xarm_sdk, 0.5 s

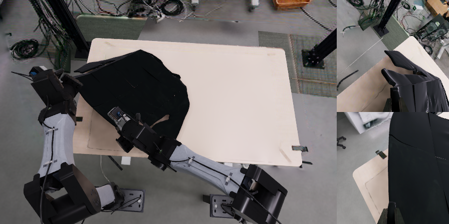R 238 222 183, 40 72 -56, 80 -57 -16, 9. L 397 425 203, 74 30 -61, 63 -63 46, 9. Camera 56 45 880, 34 1 -94, 6 -100 1
right.set_servo_cartesian([237.8, 222.2, 183.2, -163.8, -54.2, 41.3])
right.set_gripper_position(82)
left.set_servo_cartesian([397.1, 424.6, 203.4, 142.9, -40.4, 71.2])
left.set_gripper_position(82)

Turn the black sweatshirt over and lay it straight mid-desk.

right.set_servo_cartesian([227.2, 155.6, 160.7, -166.2, -54.4, 40.6])
right.set_gripper_position(0)
left.set_servo_cartesian([380.8, 358.6, 169.8, 157.9, -43.5, 60.1])
left.set_gripper_position(0)
